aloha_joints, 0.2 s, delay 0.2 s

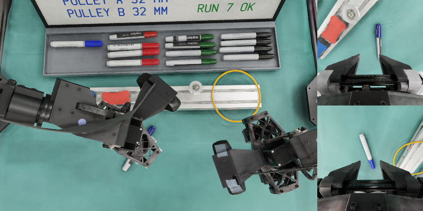R joints 24 -4 38 2 57 5, -121 -210 94, -1 -1 -100, 95 31 -2, 45. L joints -13 17 9 2 66 -63, -83 72 93, 4 3 -100, -65 -76 -5, 45. Camera -130 1 681, 20 0 -98, 0 -100 -1
[-0.230, 0.298, 0.153, 0.037, 1.158, -1.096, 0.67, 0.420, -0.077, 0.656, 0.034, 0.994, 0.090, 0.69]

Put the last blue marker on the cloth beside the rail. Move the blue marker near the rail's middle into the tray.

[-0.256, 0.351, 0.132, 0.023, 1.108, -1.183, 0.69, 0.458, -0.043, 0.695, 0.029, 0.944, -0.008, 0.69]
